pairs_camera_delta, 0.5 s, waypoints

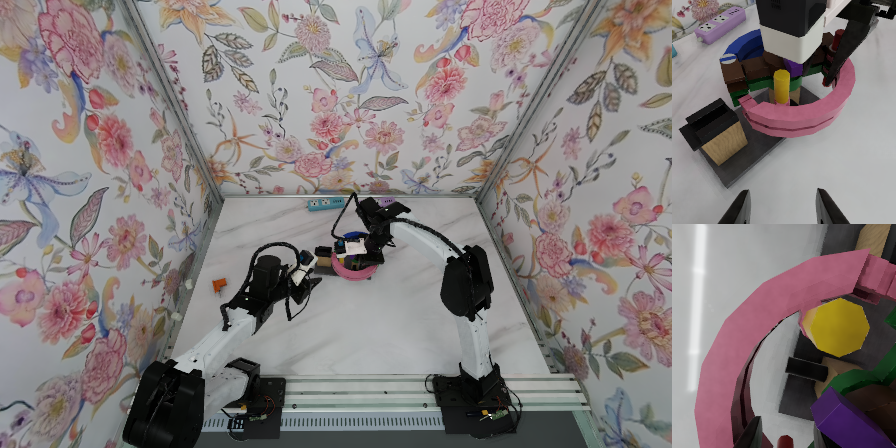R 81 126 909, -32 63 70, -13 -77 63, 29. L -66 156 839, 68 -14 72, 65 59 -49, 36. Camera 892, 0 -63 -77

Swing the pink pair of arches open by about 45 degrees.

R: position x=+0 y=+1 z=+0 rotation rx=+0.6 ry=-0.4 rz=+0.3 grip=+4 | L: position x=+0 y=+0 z=+0 grip=+1
